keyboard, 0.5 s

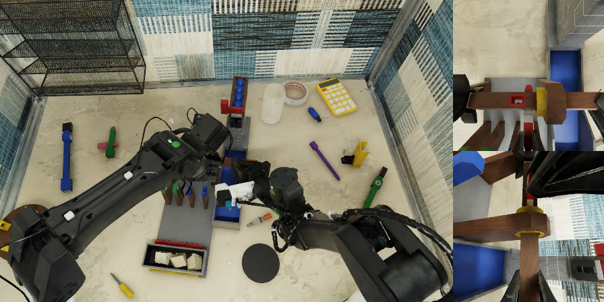R 17 717 361, -63 26 73, 5 -93 37, 18. L -72 693 342, 4 92 39, 99 1 -12, 9. Camera 827, -1 87 49, 100 1 0

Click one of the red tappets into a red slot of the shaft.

R> x18 L> d1 f3 w10 x9
